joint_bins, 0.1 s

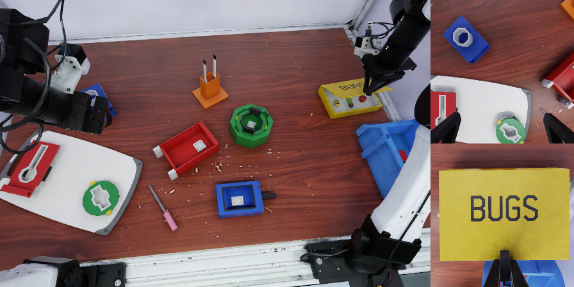R joints -19 127 118 -86 3 -25, 391 -438 100, -11 -1 -99, 11 -99 0, 10. L joints -10 79 74 -62 1 5, 309 249 187, 37 -7 -92, -26 -97 -3, 95. Camera 10 11 617, 44 -5 -90, -9 -100 0

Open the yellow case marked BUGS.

128 128 128 128 128 128 12 128 128 128 128 128 128 255
